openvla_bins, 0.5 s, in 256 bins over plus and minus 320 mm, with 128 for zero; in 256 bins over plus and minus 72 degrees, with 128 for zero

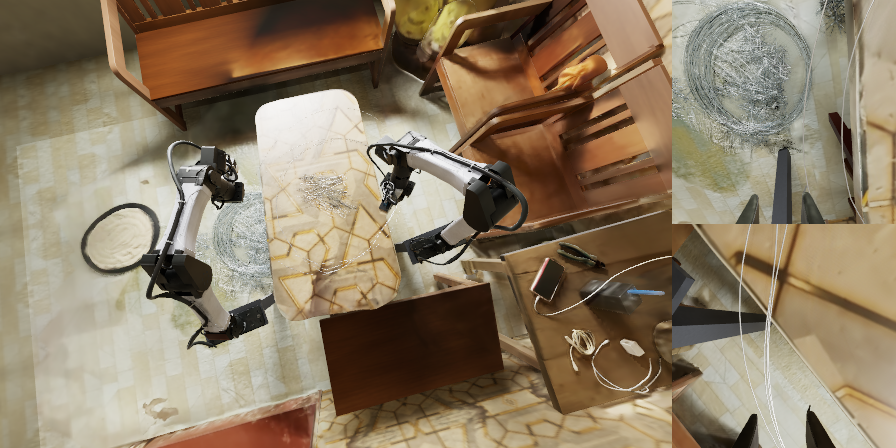R 205 -86 821, 1 53 85, -86 -42 27, 26. L -357 -96 830, -1 10 100, 100 1 1, 22. Camera 886, 0 -14 -99

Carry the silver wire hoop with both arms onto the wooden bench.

131 132 131 128 128 128 72 130 126 133 128 128 128 62
